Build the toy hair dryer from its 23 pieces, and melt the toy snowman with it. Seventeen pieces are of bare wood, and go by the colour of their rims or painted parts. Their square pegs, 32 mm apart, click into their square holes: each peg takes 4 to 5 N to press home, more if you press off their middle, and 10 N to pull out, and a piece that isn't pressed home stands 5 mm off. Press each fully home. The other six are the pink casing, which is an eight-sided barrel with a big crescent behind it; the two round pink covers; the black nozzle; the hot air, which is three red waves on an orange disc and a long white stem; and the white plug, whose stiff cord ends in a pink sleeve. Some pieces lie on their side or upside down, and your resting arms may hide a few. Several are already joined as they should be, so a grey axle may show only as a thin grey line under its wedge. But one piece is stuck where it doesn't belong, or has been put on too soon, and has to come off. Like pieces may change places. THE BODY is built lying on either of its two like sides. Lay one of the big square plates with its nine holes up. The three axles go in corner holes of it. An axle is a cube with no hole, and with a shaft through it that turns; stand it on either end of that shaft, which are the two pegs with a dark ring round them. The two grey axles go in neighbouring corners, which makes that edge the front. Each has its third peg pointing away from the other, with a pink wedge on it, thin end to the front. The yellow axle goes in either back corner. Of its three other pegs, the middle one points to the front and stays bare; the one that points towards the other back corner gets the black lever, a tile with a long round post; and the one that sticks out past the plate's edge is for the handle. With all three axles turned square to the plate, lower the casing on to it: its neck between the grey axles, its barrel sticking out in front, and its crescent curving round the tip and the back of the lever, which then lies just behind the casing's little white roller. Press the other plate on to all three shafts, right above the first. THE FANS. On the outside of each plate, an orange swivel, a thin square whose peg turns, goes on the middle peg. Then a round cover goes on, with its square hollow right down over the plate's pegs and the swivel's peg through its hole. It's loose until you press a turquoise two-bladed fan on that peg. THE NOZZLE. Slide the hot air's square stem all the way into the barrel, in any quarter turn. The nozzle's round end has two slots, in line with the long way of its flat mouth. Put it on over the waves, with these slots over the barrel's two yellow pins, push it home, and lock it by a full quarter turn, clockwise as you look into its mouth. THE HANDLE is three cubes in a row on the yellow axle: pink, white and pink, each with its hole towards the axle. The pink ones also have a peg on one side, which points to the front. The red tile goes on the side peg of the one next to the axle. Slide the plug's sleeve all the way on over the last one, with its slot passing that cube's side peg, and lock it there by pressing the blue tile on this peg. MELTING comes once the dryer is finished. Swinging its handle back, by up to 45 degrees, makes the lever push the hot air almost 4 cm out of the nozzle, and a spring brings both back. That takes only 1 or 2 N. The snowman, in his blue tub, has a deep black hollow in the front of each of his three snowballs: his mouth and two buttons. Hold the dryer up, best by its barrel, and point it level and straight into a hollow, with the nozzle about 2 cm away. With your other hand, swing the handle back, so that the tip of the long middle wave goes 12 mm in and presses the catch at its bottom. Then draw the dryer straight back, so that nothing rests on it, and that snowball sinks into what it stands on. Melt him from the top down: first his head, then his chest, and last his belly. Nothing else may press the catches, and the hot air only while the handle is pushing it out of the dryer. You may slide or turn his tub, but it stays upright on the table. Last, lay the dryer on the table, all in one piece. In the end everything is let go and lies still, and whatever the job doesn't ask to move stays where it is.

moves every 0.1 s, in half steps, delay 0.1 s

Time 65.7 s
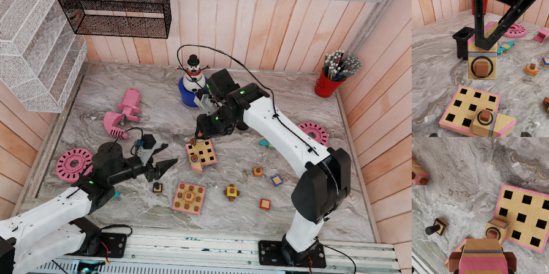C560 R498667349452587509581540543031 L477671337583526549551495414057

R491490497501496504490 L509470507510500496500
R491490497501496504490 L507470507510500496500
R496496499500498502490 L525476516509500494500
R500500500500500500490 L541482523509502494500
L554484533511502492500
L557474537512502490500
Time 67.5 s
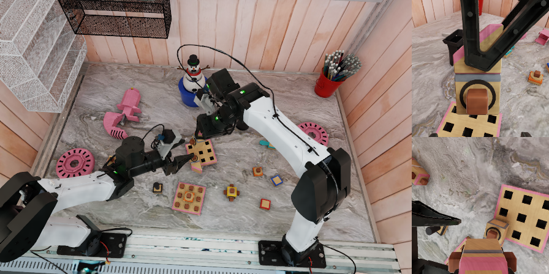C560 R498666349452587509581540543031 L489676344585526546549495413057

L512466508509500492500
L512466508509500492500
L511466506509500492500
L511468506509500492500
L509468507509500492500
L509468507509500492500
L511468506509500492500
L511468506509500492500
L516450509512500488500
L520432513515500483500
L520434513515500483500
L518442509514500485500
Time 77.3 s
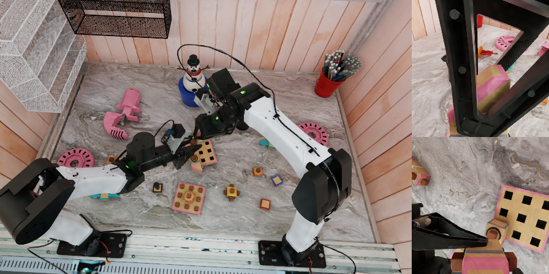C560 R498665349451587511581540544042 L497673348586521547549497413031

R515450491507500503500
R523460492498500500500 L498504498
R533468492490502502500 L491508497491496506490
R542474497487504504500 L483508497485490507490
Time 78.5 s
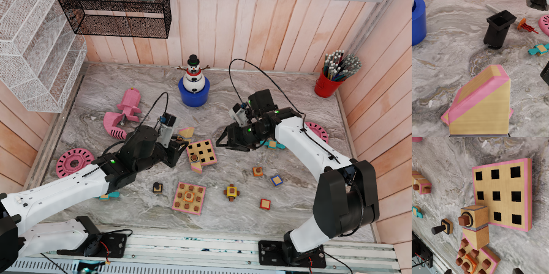C560 R516680347431572509572569508043 L484671347559553561579478443031

R516516534500532561500 L482558513431434536490
R516510536502530559500 L491562516433432536490
R510496535506522548500 L496556515435432534490
R506488534506516537500 L496548513437432533490
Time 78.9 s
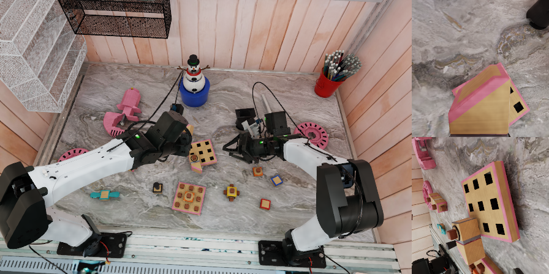C560 R521690348418554520552584489043 L487677352531579552595478477031

R499478529510508525500 L493542507439436533490
R496476521509502517500 L490538502441438535490
R496478515508500509500 L480540489451450531490
R497486509505500505500 L472538478458462528490
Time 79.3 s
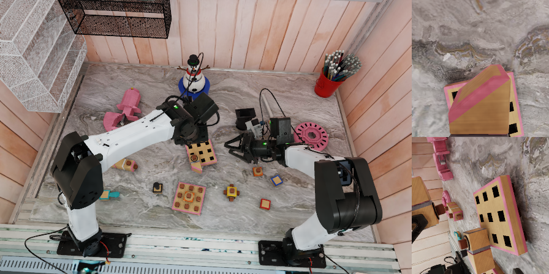C560 R521689350414544525542590488043 L494683359509593535599486510031

R499490506 L462536468469476522490
R501492506 L467530473478484516490
R501492504 L470520479486490511490
R501494504 L475514484490494510490
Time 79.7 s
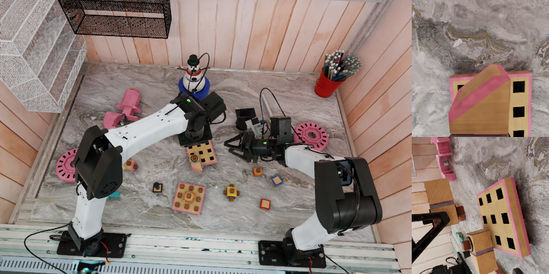C560 R521689351413543526541590488043 L493688357500597525597494522031

R501494504 L475514486490496510490
R501494504 L477514486490496510490
R501494504 L477514486490496510490
R501494504 L477512486490496510490
R501494504 L477512486490496510490
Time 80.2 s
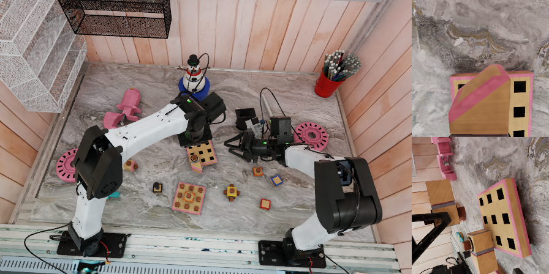C560 R521688351413542526541591489043 L493688357500597525597494523031

R501496504 L477512486490498510490
R500496502 L477514486490498510490
L477514486490498510490
L476512488490498510490
L475514486490498510490
L476512488490498510490
L476512488492498510490
L478512488492498510490
L476512488492498510490
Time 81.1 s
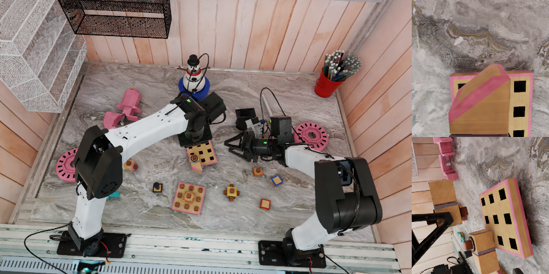C560 R521688351413542526540591489043 L493688357500597525597494523031

L478510488492498510490
L478510490492498510490
L478510490492498510490
L478510490492498510490
L478510490492498510490
L478510490492498510490
L480508489492498510490
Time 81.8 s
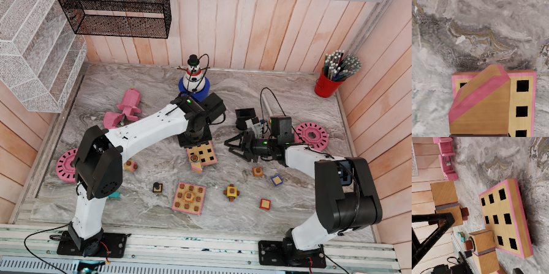C560 R521688351413542526540591489043 L492689356499597524597495523031

L484506493493498507490
L491502495
L496498501
L498496502
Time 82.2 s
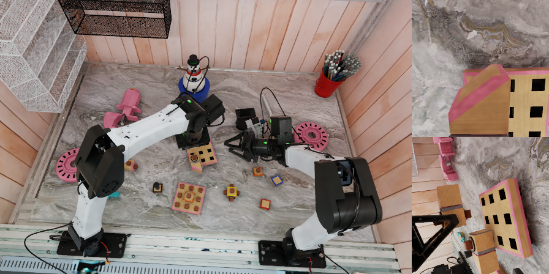C560 R521688351413542526540591489043 L490690355495598521597500524031

L498496502
L498496502
L500496502
L500496500
L500496500
L500496502
L500496502
L500496502
L497502517505498495490
L495508531508498490490
L495524529505498495490
L497530519502500498490
L506518509
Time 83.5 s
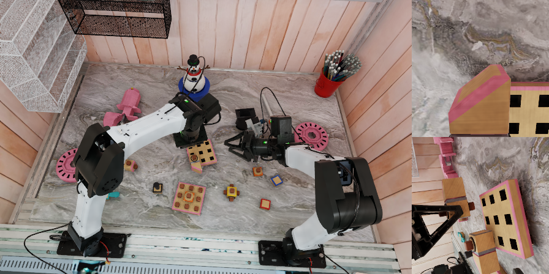C560 R521688351413542526540591489043 L488693359496598522596498527031

L507516503
L504510499
L504506499
L502506500
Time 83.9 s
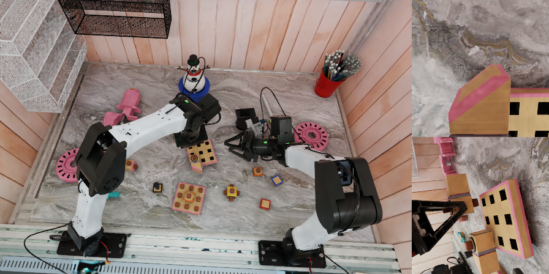C560 R521688351413542526540591489043 L489694359496597522596498526031

L502506500
L502504500
L502504498
L502506498
L502506500
L502504500
L502504500
L502504500
L502504500
L502504500
L506500499
L510498498502504500490
L510498498
L510498498
L508498499
L506500497
L504500499
hold
hold
L504500497
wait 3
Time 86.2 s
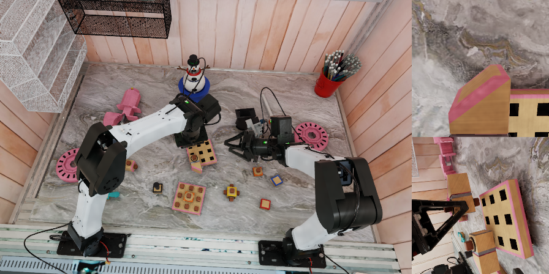C560 R521688351413542526540591489043 L489695359497597522597497526031

hold
hold
L502496500
L500494502
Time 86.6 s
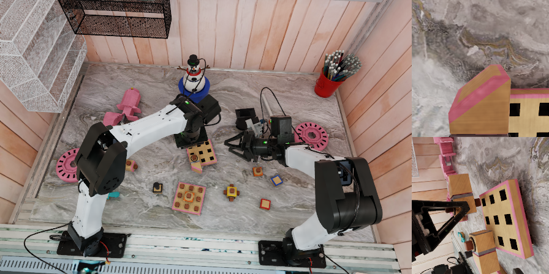C560 R521688351413542526540591489043 L489695359496597522597498525031

L500494502
L500494502
L500504500498498500490
L498514500496498503490
L498522498
L498528498495498505490
L497534496493498507490
L497536496493498507490
L498526498495498505490
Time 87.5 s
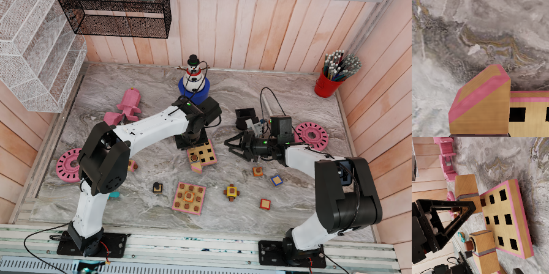C560 R521688351413542526540591489043 L489699359494598520597501525031

L498516498
L500508500
L500500500498498500490
hold
hold
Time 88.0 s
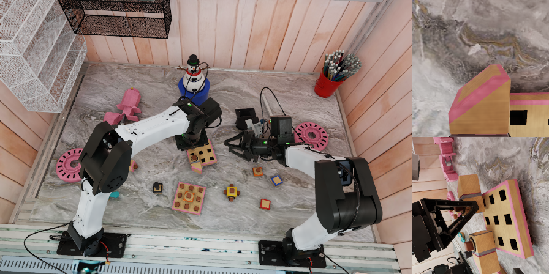C560 R521688351413542526540591489043 L489699359494598520597501525031

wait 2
L498510498
L495518495
L489536482491500506490
L481556471483500509490
L475564464478500512490
L472574456474500515490
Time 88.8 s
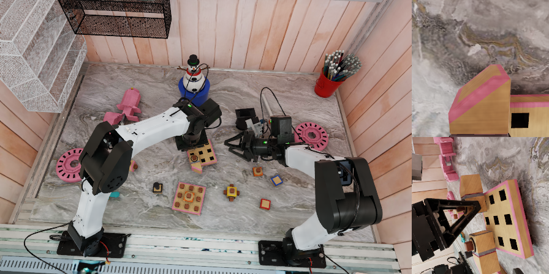C560 R521688351413542526540591489043 L489700358494598520597501525031

L475564460476500514490
L475558464480500512490
L484534480489500508490
L495510495498500502490
L498504498500500500490
L500498502502500498490
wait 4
R509498503499498496500
R517494503501498492500
R538486506503496481500 L500500498500500500516
R553484503501492471500 L500500498498500500516
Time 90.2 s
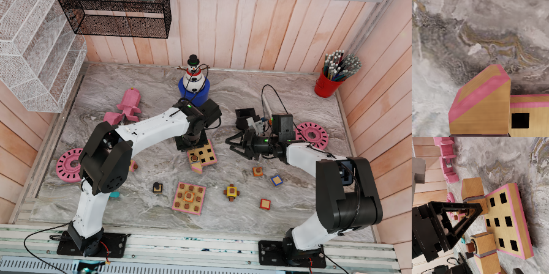C560 R523686353413543526542590490043 L489700358494598520597500525032

R567484501502492463500 L502492500500500500512
R574488493499490458500 L502482502502500498500
R576498483494488454500 L504462501505500493500
R575502477492488453500 L505444503508500490500
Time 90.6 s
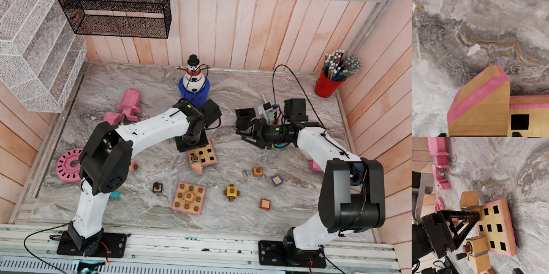C560 R533679358420553528554584496043 L489700358495598521597500525045

R575504477490486453500 L507436503510500488500
R575512477488486453500 L505436503510500488500
R577514478486486452500 L503444495503500495500
R579516476484488452500 L502452487498500502500
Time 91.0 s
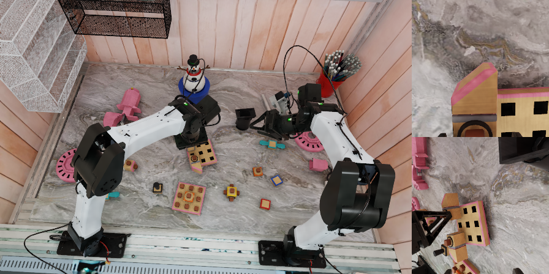C560 R544673360432567528571571501043 L489694359499597524597495525045

R583520463484488452500 L507448472493502507500
R587524450486488452500 L515444459492504510500
R603530427485486446500 L534462437495510509500
R616528411488486441500 L546482423498516511500
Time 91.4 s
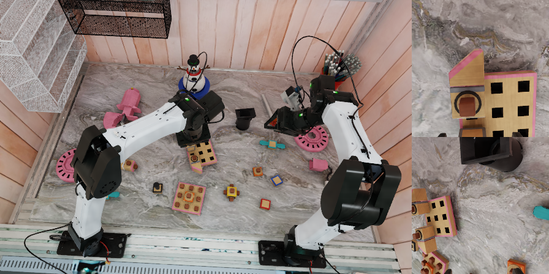C560 R557672358447581526584554503043 L493686356499597524597495522045

R634518396492482432500 L566496401504524510540
R642514384496480428500 L585494392509528507540
R633520388492480432500 L596492388513530506523
R619524400489480437500 L601492391515532504500
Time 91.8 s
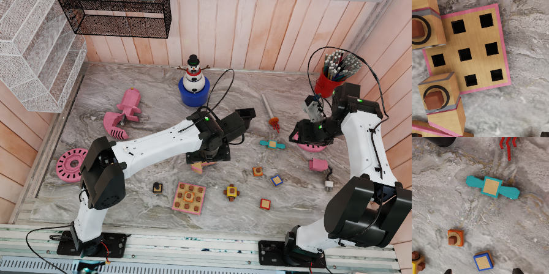C560 R579671345477593527597522507043 L508685335502597525600498502086

R586526424486482454500 L592492411515526504500
R561524443486484464500 L578494426515522504500
R534522462486488478500 L553504452513514506500
R518520473488492488500 L530512473511508506500
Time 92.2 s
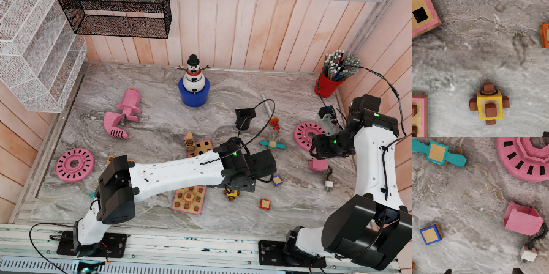C560 R590672337493597525599504512043 L523684319508595529599496485088

R509518480491494493500 L510520496509500507500
R505516481491496495500 L503524508507496505500
R503516483491498495500 L502518510507496503500
R501516484491498497500 L500518510505496503500
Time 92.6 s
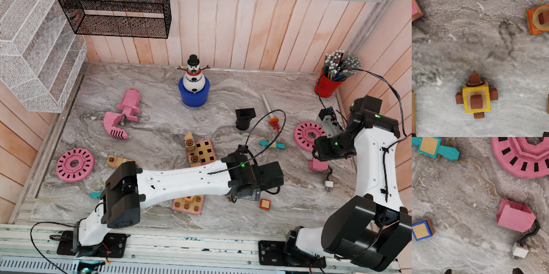C560 R591672336496597524599501514043 L525686316508595531598498482088

R501516484491500497500 L497514509505496503500
R499516482489500498500 L497510509505496503500
R499516482489500498500 L497510509505496503500
R499516482489500498500 L497508509505496503500
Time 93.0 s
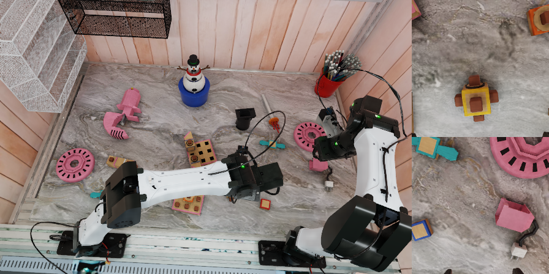C560 R591672336496597525599500514043 L525687316508595531598498482088

R499516482490500500500 L497508509505496503500
R499514482492498499500 L497508509505496503500
R497514484492498499500 L497506509505498503500
R497512484492498499500 L495506507503498504500
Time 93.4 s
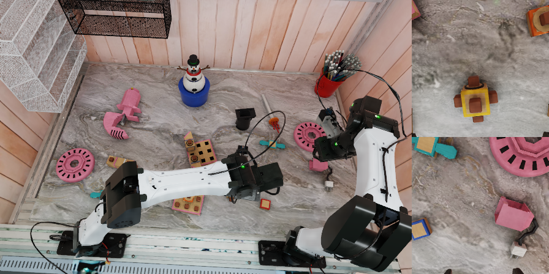C560 R592673336497597524599500514043 L525687316508595531598498482088

R498512486492500499500 L495506507503498504500
R498510486492498499500 L497506507503498504500
R498510486492498499500 L497504507
R498510486494500499500 L497504507
R498510486492498499500 L497504507
R498510486492500501500 L497504507
R498510486494500501500 L497504507
R496510487494498501500 L497504507
R496510487494498501500 L497504507
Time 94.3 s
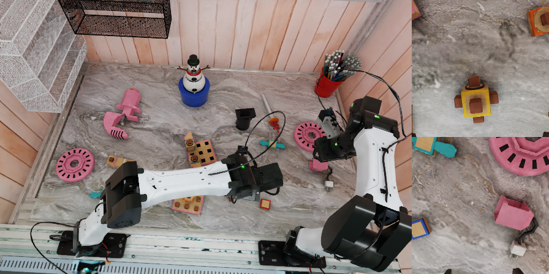C560 R592673336497597523599500514043 L525688316508595532598498482088

R496510487494498501500 L499504504
R496510487494498501500
R496510487494498501500
R498508488494500501500 L500496502
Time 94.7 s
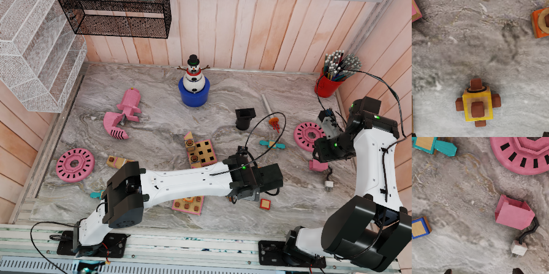C560 R592673335497597523599500515043 L525689317506594532598499482088

R499506492 L500494502
R499502494 L500494502
R501502496 L500494502
R499502496 L500494502
R501502496 L502494502
R501502496 L500494502
R501502496 L502494502
L502494502
R501502496 L502494502
L502494502
L502496502
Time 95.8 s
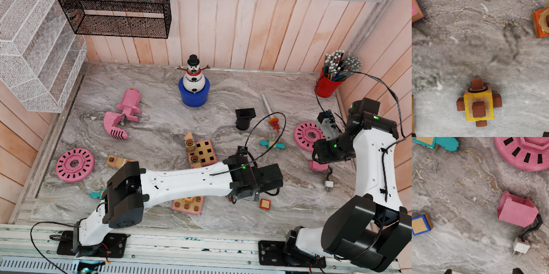C560 R591674334496598521599500515043 L525689317506594533598500483088

L500496502
hold
hold
L500514498500496500500
L497528494502492500500
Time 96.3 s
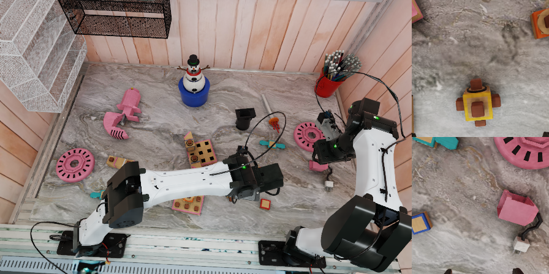C560 R591674334497598521599500515043 L525688317506594533599499483088

L496544490502490500500
L496556487500488502500
L500556488500488500500
L505554485502488498500
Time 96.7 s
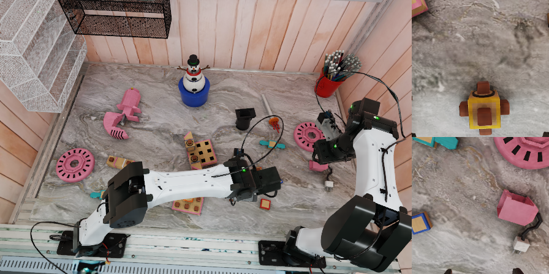C560 R591674334497598521599500515043 L524694317503594533599501489088

L505556491502492498500
L506556501
L506558511
L507560515
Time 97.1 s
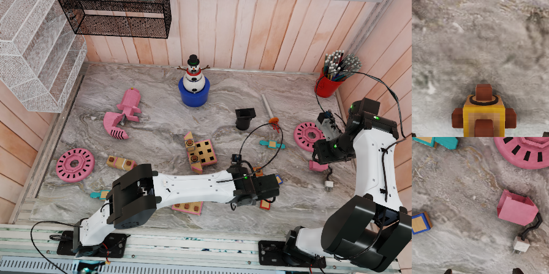C560 R591674334497598521599500515043 L524702316502594534600501493088

L506544511
L504526510
L503512508
L501506504
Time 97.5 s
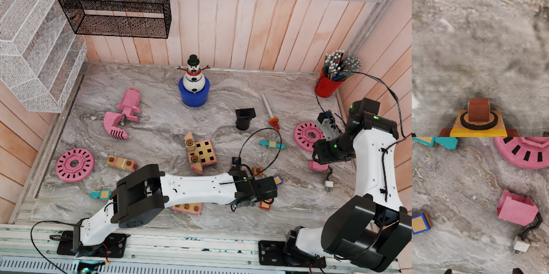C560 R591674334497598521599500515043 L525707317502594534600500493088

L496508503
L496508503
L494508503
L494508503
L494508503
L494508503
L494508503
L494508503
L494508503
L494508503
L494506503
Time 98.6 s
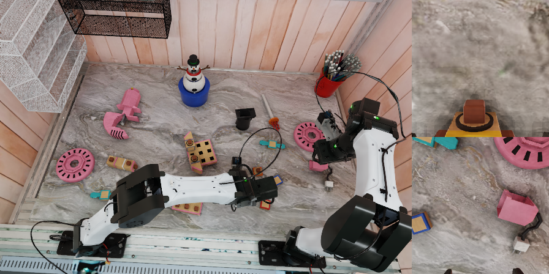C560 R591674334497598521599500515043 L525707317503594534600499493088

L496504501
hold
hold
hold
L498500500500502500460
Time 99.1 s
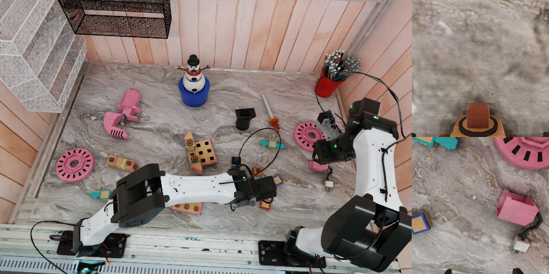C560 R591674334497598521599500515043 L525708318503594534600500493088

L498500500500502500460
L500500500500500500473
L500498500500500500488
L500496500500500500489
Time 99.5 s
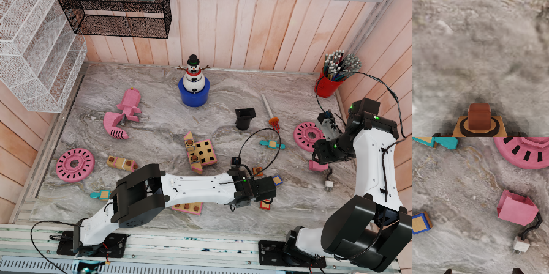C560 R591674334497598521599500515043 L524708318503594534600500493053

L500498500500500500489
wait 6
R487498504498498502526 L500488500
R475494506499496506526 L500478500
R441484512495490519514 L498450500
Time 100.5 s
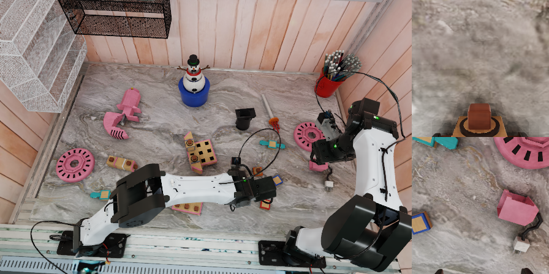C560 R591675334496598520599501515068 L524708318502594534600500493053

R408472520495484529500 L498422500
R367458531493478544500 L489400504505508495490
R341450532493476554500 L474386504509514494490
R324446528488476561500 L446372507517526493490
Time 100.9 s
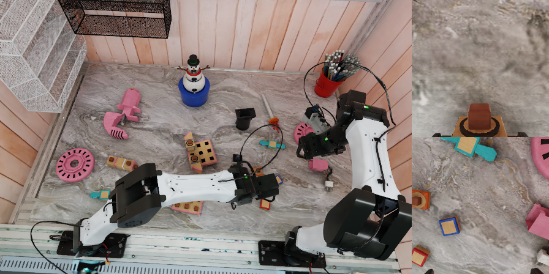C560 R579672338482597516596513524069 L524702318502594534600501491053

R317444524485476566500 L429366512523534492490
R315442522483476568500 L414360517529544491490
R315440522483476568500 L417354525534552488490
R317436522483476568500 L419352526538556487490
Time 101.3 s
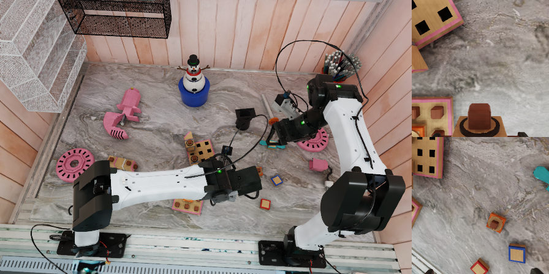C560 R549665346451587504581544538069 L508681319511590543596502471053

R317432522484474570500 L423354525538558487490
R335436518485478564500 L439380533538558487490
R352438513484480560500 L452406539539560489490
R385452506488486547500 L477450557541564491490
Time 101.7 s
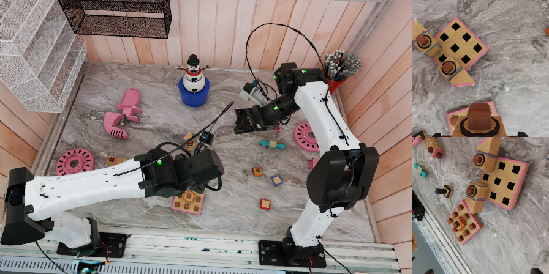C560 R527660350431572492562565543069 L495664323526582551587503451053

R407462500490490536500 L505480566543572489490
R432476495494494523500 L532504578546580484490
R447486497497498517500 L553508584549586479490
R463488498498500513500 L567494580550586473490
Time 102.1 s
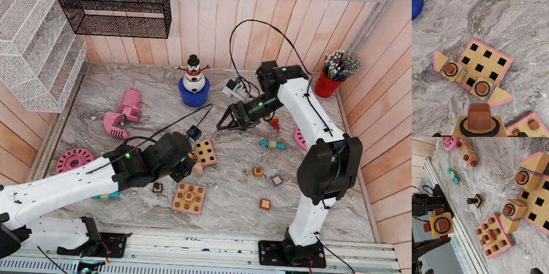C560 R514658351422561484550575543069 L487669335538575554570514430053

R475490498498500511500 L574476574551584469490
R483488497499500508500 L574464554544570470490
R485486495499498508500 L567458533538558473490
R486488492499498508500 L557450510528542475490
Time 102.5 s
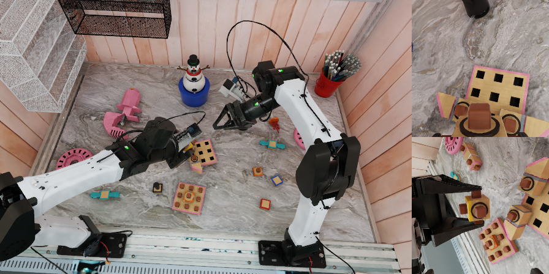C560 R512658351421560485550576542069 L490676348556566550548522415053

R486486492499498508500 L545450500521530478490
R486488492499498508500 L536456496515520481490
R486486492499498508500 L528462497511514482490
R486486490499498506500 L524466498509512484490
